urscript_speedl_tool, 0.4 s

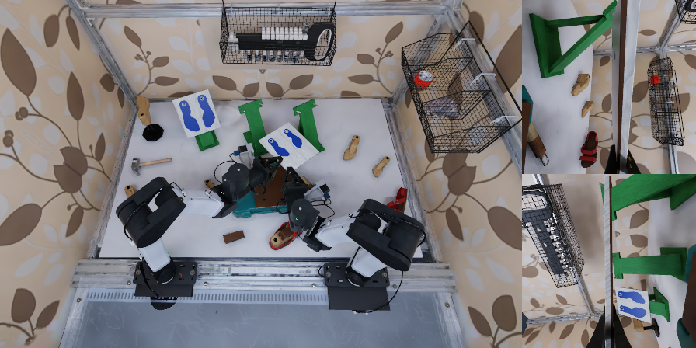R 74 767 414, -10 2 99, -14 99 -3, 6. L 41 763 452, 74 12 66, 14 -99 3, 6. Camera 947, -2 88 47, 100 2 0

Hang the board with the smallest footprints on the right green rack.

speedl(in_tool([0.000, 0.002, 0.000, 0.00, 0.00, 0.00]), a=5) # right
rq_move(187) # right
speedl(in_tool([0.000, 0.000, 0.000, 0.00, 0.00, 0.00]), a=5) # left
rq_move(255) # left
